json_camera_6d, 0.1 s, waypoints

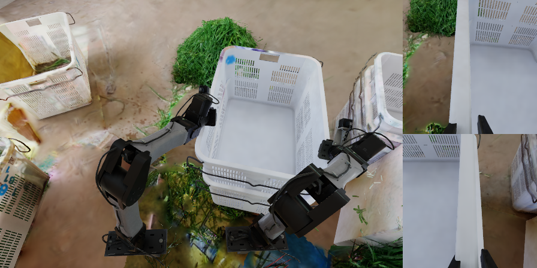R 467 39 811, 19 -26 95, 97 19 -14, 20. L 29 -92 893, 30 -33 90, 96 11 -27, 20. Camera 1230, -1 -55 -84
{"right": {"position": [0.467, 0.039, 0.811], "rotation": [0.138, -0.948, -0.288, 0.972, 0.185, -0.142], "gripper": 0.020}, "left": {"position": [0.029, -0.092, 0.893], "rotation": [0.009, -0.937, -0.349, 0.955, 0.111, -0.274], "gripper": 0.020}}

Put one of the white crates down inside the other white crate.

{"right": {"position": [0.479, 0.038, 0.812], "rotation": [0.059, -0.946, -0.318, 0.962, 0.138, -0.233], "gripper": 0.000}, "left": {"position": [0.038, -0.090, 0.908], "rotation": [-0.026, -0.918, -0.396, 0.945, 0.106, -0.308], "gripper": 0.000}}
